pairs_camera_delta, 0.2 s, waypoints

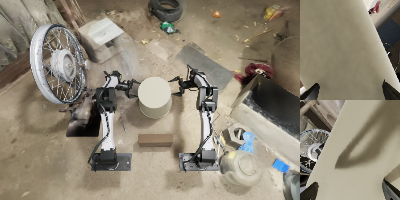R 155 -89 1134, -91 16 37, 28 91 29, 92. L -85 -73 1146, 91 17 37, 28 -92 -26, 92. Camera 1213, -1 -47 -88

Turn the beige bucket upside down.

R: position x=-26 y=+12 z=-4 rotation rx=-1.3 ry=-2.9 rz=+0.1 | L: position x=+28 y=+4 z=-9 rotation rx=-0.9 ry=+4.9 rz=-0.3 grip=-1
